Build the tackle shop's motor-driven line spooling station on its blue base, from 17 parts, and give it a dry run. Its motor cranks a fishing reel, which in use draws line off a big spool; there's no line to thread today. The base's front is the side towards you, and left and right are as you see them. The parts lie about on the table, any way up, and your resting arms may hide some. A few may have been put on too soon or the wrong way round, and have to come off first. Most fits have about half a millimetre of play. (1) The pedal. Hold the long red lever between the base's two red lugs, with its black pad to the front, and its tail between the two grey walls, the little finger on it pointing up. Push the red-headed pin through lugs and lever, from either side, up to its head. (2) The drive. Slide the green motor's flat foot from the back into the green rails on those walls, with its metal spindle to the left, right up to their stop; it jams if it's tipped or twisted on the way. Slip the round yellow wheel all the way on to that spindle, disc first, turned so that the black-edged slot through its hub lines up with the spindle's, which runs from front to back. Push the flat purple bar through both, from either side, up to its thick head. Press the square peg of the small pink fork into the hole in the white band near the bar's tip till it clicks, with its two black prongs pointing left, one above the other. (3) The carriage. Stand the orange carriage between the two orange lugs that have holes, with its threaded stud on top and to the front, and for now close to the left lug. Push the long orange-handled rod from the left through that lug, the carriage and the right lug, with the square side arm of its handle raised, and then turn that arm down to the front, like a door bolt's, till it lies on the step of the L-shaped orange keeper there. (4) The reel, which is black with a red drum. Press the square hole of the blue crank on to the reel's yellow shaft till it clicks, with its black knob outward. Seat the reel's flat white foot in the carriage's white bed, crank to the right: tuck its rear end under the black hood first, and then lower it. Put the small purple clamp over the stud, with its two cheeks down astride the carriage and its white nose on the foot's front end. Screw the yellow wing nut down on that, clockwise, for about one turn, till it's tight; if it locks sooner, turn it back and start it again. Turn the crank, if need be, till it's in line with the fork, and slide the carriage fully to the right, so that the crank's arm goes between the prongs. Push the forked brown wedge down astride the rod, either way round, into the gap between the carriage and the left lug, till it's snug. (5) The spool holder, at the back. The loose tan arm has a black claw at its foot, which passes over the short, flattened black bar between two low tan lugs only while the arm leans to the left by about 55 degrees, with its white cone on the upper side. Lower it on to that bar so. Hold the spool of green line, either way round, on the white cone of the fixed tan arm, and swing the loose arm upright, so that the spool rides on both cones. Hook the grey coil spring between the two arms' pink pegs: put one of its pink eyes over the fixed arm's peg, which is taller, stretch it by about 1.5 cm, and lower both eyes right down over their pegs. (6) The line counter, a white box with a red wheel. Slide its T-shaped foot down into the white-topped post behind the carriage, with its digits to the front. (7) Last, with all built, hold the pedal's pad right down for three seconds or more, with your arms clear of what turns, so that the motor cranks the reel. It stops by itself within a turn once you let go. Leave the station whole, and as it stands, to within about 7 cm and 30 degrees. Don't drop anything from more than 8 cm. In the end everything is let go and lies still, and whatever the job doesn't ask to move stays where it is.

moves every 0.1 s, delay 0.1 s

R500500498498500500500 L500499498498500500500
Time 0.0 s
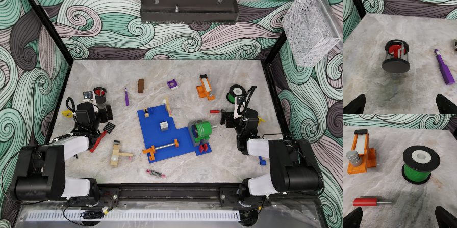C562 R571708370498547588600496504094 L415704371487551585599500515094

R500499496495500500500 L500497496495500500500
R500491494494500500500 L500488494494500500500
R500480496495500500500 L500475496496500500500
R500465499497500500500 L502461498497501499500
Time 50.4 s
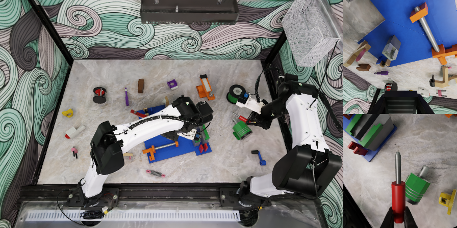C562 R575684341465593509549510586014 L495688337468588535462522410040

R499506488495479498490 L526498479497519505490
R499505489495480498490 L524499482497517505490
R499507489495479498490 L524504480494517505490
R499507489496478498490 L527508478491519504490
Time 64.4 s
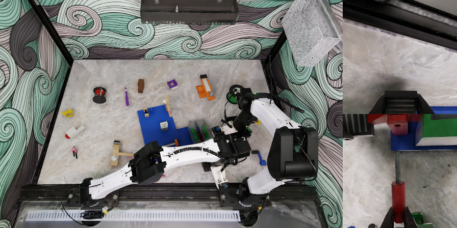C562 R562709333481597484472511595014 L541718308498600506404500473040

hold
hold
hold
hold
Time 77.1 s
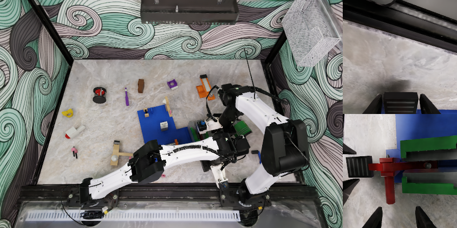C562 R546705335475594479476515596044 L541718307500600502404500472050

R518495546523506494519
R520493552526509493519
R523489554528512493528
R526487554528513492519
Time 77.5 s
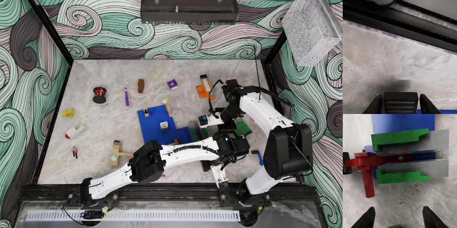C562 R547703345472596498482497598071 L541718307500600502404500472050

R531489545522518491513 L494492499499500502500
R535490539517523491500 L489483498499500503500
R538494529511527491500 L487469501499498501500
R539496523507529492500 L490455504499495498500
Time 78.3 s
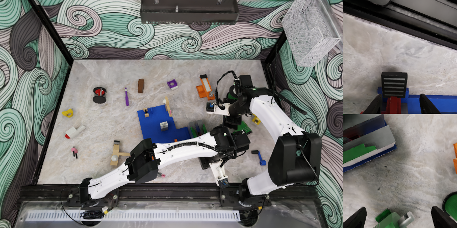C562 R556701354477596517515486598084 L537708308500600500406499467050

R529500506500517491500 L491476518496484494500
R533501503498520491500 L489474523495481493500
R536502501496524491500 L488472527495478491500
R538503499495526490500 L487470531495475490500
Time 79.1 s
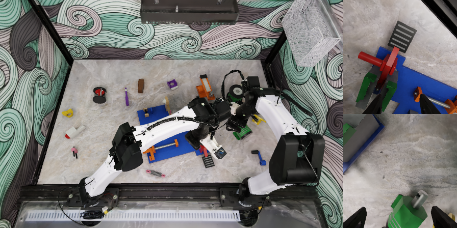C562 R566702350484598511549498587084 L527696325512599494426504433050

R538503496493528489500 L485469528494474488500
R537503495493528489500 L485469527494474488500
R537503495493527488500 L484469527494474487500
R536503496493525488500 L482469526494474487500
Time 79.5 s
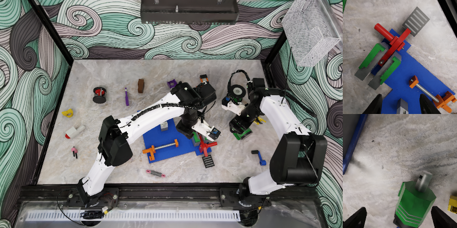C562 R572702346489599505571505570084 L519688334522597492449504414050

R534503497493523488500 L481469526494474487500
R532501499495519489500 L481469525495474487500
R530500502497516489500 L481470524495474487500
R526498505499511489500 L480473520495474488500
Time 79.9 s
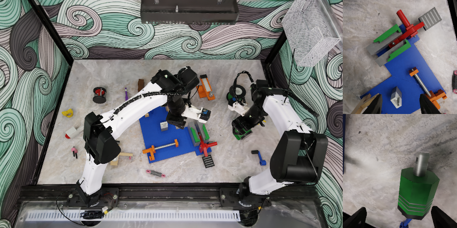C562 R576704343491600499582508557084 L511682341531595493471502404050

R523498507500507490500 L481474519496473488500
R521498508501504490500 L482477516497473489500
R521499508501503490500 L483478514497472490500
R521499508501502490500 L484480512497472490500
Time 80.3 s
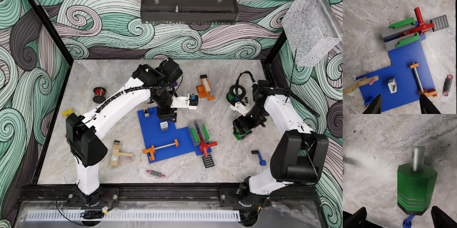C562 R577703342492600498585508552084 L501676345538592498501498400050

R521499508501502490500 L484482511497472491500
R518499507501501491500 L484484510497472491500
R514500505501501493500 L484485510498472491500
R509500503501500495500 L484487510498472490500
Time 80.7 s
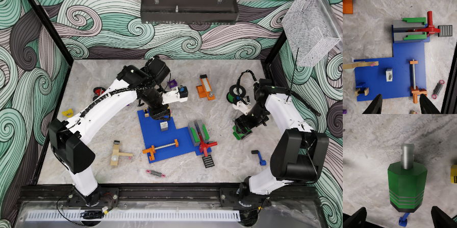C562 R580703344496600499586504550084 L495674346541591503524493403050

R506500503501500497500 L483487510499472490500
R503500503 L483487510499472490500
R501500503 L483487510499472490500
L483489510499472490500
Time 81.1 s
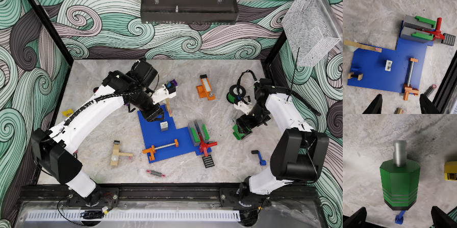C562 R582703344500600499587500550084 L486673344544589510551485415050

L483490511499472490500
L483492510499472490500
L483492511499472490500
L482493510500472490500
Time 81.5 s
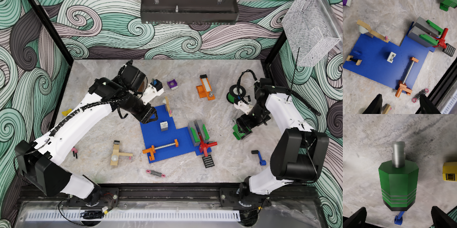C562 R582703345500600499587500550084 L479673342545588517570477432050

L482494510500472490500
L481495510500472489500
L481495511500472489500
L481496511500472489500
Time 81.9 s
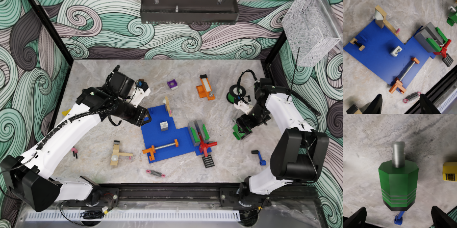C562 R582703345500600499587500550084 L473674340546586523581469451050

L482497510501473489500
L483498509501473489500
L483499510501474490500
L489496513502480492500
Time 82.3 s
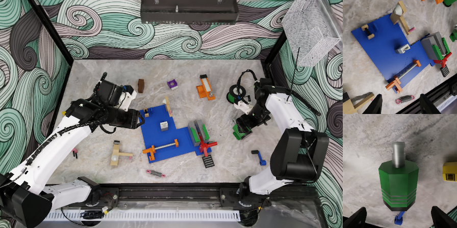C562 R582703345500600500587500550084 L466677337547583531588459477050

L490495514503482493500
L491496513504485493500
L490497512504486494500
L492495512504488495500
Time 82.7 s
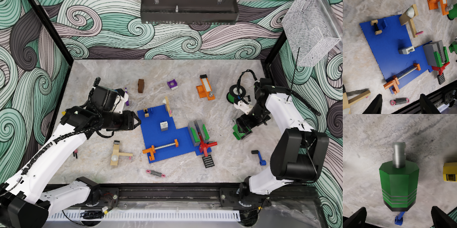C562 R582703345500600500587500550084 L464678337546582534588454490050

L495494513505491496500
L495496512505492497500
L493497511505492498500
L493496510505492498500
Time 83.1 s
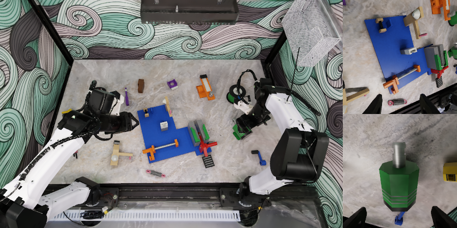C562 R582703345500600500587500550084 L462679336546581536587452497050

L495494512506494498500
L496493513506495499500
L498493515506496499500
L498493515506497499500
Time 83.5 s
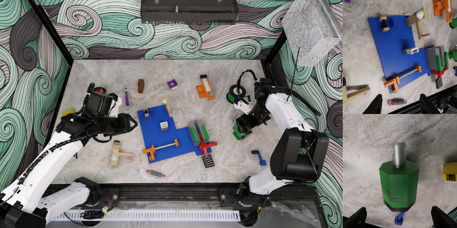C562 R582703345500600500587500550084 L461680335546581537587451500050

L498493514506497499500
L499493514506497499500
L500494512505498500500
L500496509504498500500
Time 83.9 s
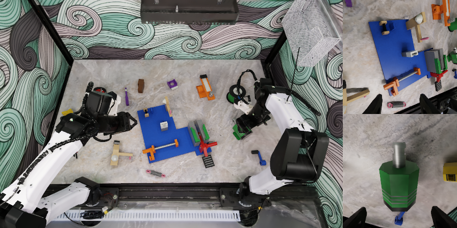C562 R582703345500600500586500550084 L460679337545579541587450500050

L500498505
L500499503
hold
hold
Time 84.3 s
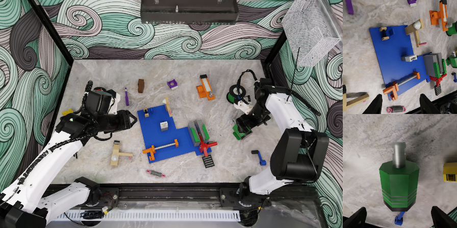C562 R582703345500600500586500550084 L460678339545578543587450500050

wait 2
R499503502
R499506504501500499500
R499509506
R499510507
R499517505502500499500
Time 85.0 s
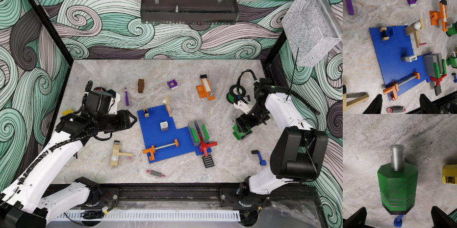C562 R582705346500600500586500550084 L460678339545578544587450500050

R499521503
R499520500
R499519498
R500518497
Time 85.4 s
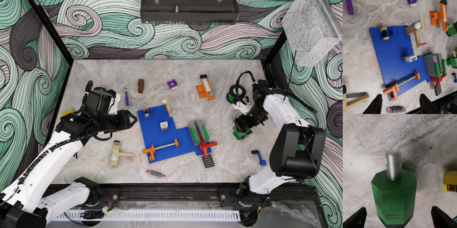C562 R582709348500600502586499550084 L460678339545578543587450500050

R500516496
R499515495
R499514495498500499500
R499514495
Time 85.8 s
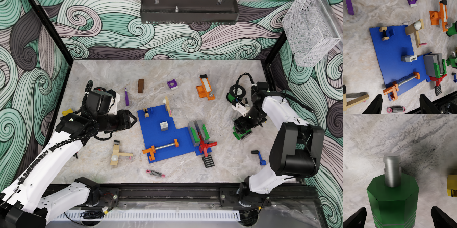C562 R582712347500600502586499550084 L460678339545578543587450500050

R499514494
R499513492
R499511492
R499510492498500499500
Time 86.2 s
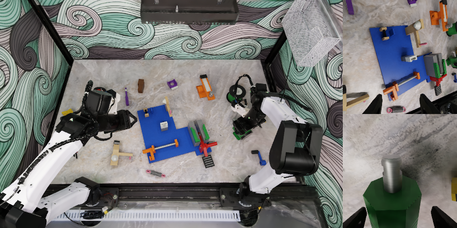C562 R582714347500600502586499550084 L460678339545578543587450500050

R499508493
R499507494
R499507493
R500507493
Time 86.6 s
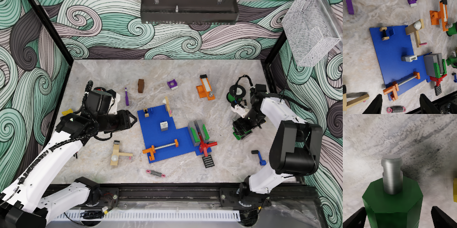C562 R582715347500600502586499550084 L460678339545578543587450500050

R500506494
R500503497
hold
hold
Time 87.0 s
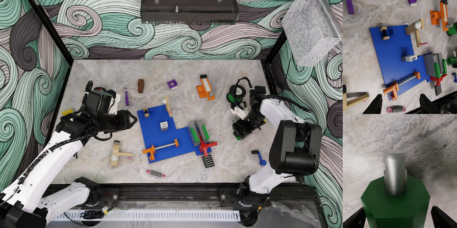C562 R582716346501600500586499550084 L460678339545578543587450500050

hold
R500500500499501500460
R501500500499501500460
R500500500499501500460
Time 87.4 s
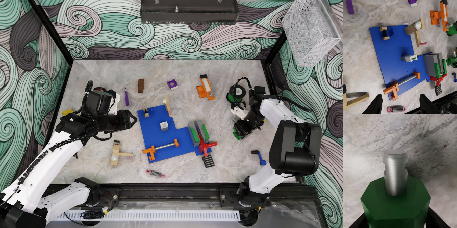C562 R582716345501600500587499550061 L460678339545578543587450500050

R501500500500501500460
R501500500500501500460
R501500500500500500460
R500492496498500500490
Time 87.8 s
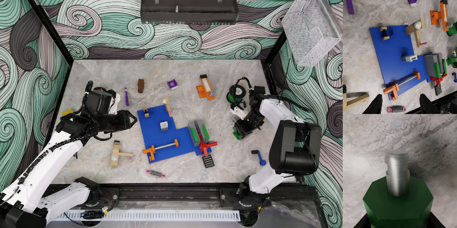C562 R582716345501600500587499550058 L460678339545578543587450500050

R499484491496500500490
R495473494496495501490
R490462501497490501490
R487461511501486501490
R485467514502485501490
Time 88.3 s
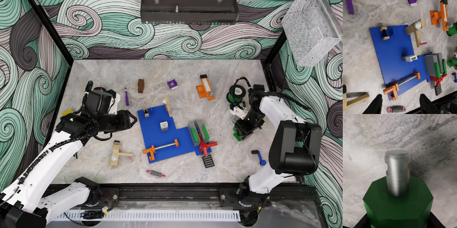C562 R580710345501600496584502555058 L460678339545578543587450500050

R485475510501484501490
R486478509500484501490
R480475513500481501490
R475472517501477501490
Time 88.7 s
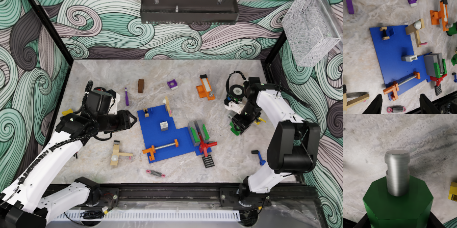C562 R576706348501600496576502565058 L460678339545578543587450500050

R469469518501474501490
R468468516501473501490
R468470512500473501490
R468472509500473501490
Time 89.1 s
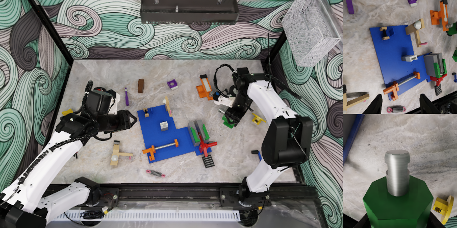C562 R565699355502600498555501584058 L460678339545578543587450500050

R467475507500473501490
R466477506500473502490
R465480505500473502490
R465482504501473502490
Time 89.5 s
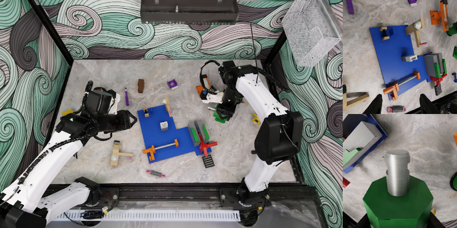C562 R553694358502600498530501595058 L460678339545578543587450500050

R463484502501472502490
R462485500500472502490
R462486500500473502490
R462486499501474502490
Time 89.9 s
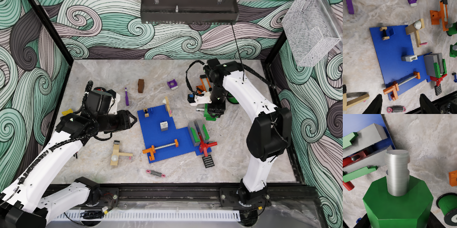C562 R541693359502600498503502600058 L460678339545578543587450500050

R466487498501477503490
R470488497501479503490
R476489497501483503490
R480490497500486503490
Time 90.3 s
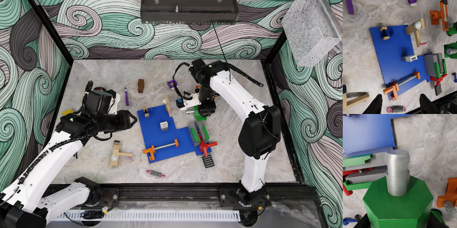C562 R531693359502600499482501598058 L460678339545578543587450500050

R483492498501489503490
R485494500502492504490
R489497500502495504490
R492499501502497504490
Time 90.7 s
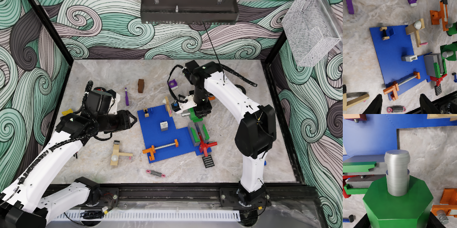C562 R527694358502600500475501597058 L460678339545578543587450500050

R495501500501497503490
R497501498500498503490
R498500496500498503490
R498500495500498503490
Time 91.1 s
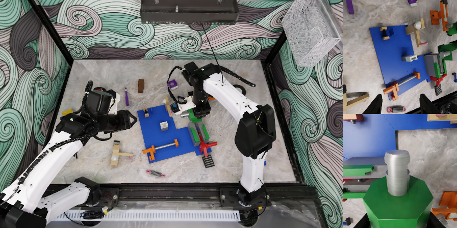C562 R527697358502600499474501597058 L460678339545578543587450500050

R498498495500498503490
R497493497501498503490
R496490499501498504490
R496489499501498504490
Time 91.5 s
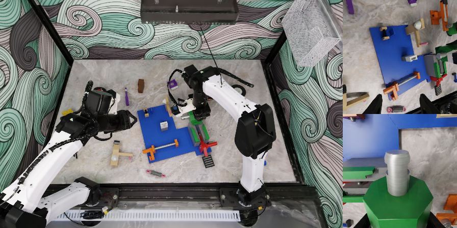C562 R528699357503600498474503597058 L460678339545578543587450500050

R496489498501498503490
R496489498501498503490
R496489498501498503490
R497489499501498503490
R498489499501499503490
R498490500502499502490
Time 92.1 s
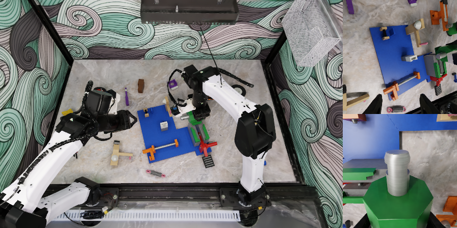C562 R527699357502600497473503596058 L460678339545578543587450500050

R499490500
R499491501
R500493501
R499497501
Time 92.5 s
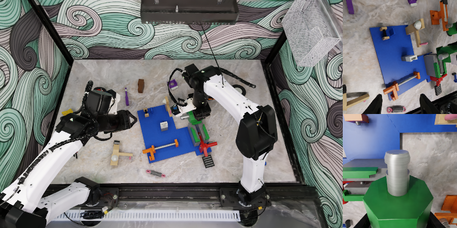C562 R527696357500600499472501596058 L460678339545578543587450500050

hold
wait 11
R499505501501500501490
R499508502502500502490
R499509502
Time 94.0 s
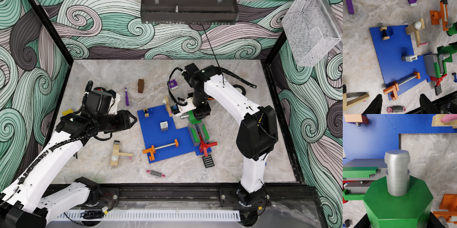C562 R527696357500600500472500596058 L460678339545578543587450500050

R501509498
R502507497500501501490
R504506496
R504506496
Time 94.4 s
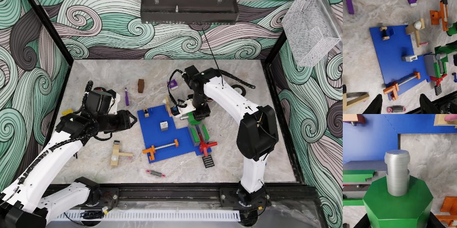C562 R527699357500600500472500596058 L460678339545578543587450500050

R504504496
R503502497
R503502497
R502502497
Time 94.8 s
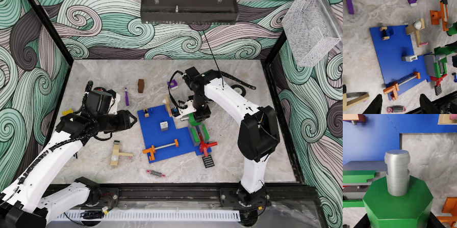C562 R527700356499600501472499596058 L460678339545578543587450500050

R502502497
R503502497
R503502498
R502502497
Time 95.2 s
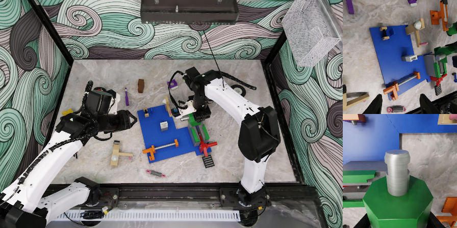C562 R527700356499600501472499596058 L460678339545578543587450500050

R501502498
R501502498
R500502498
R500502499
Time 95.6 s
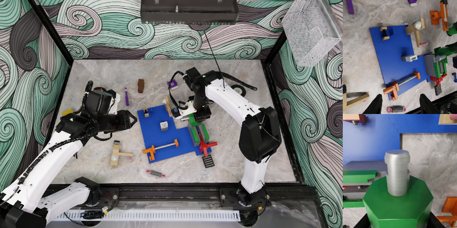C562 R527700356499600501472498596058 L460678339545578543587450500050

R500502499
R501502499
R500502499
R500502499
R500502499
R500502499
R500502499
R500502499
R500501499
hold
R500501499
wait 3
R500502499498500500490
R500502499
R499502498
R499502497
R499502497
R499502497
